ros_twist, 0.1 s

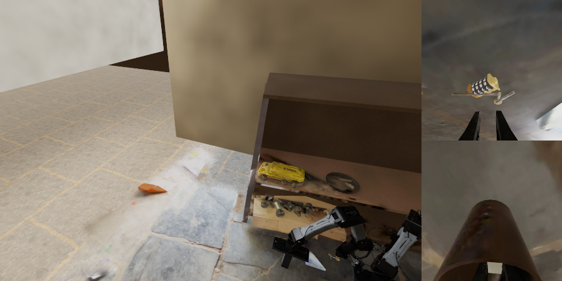R 217 -333 89, 0 0 -100, 94 -33 0, 17. L 183 -89 51, 15 20 -97, -85 53 -3, 19. Camera -866 368 1417, 78 35 -53, 41 -91 0

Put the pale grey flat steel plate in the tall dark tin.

right_twist: {linear: {x: 0.000, y: 0.000, z: 0.000}, angular: {x: 0.00, y: 0.00, z: 0.00}}
right_gripper: {position: 0.000}
left_twist: {linear: {x: 0.000, y: 0.000, z: 0.000}, angular: {x: 0.00, y: 0.02, z: 0.01}}
left_gripper: {position: 0.018}
